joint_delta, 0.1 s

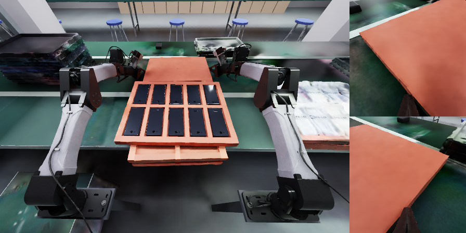R joints -1 163 141 -9 -37 -22, 704 -218 38, 69 59 -42, 65 -76 2, 0. L joints 1 164 141 -12 37 22, 694 214 21, 65 -60 -46, -67 -74 0, 0. Camera -15 2 463, 61 1 -79, 1 -100 -1

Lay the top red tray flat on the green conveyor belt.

R511529483528459503500 L493532502535538503500
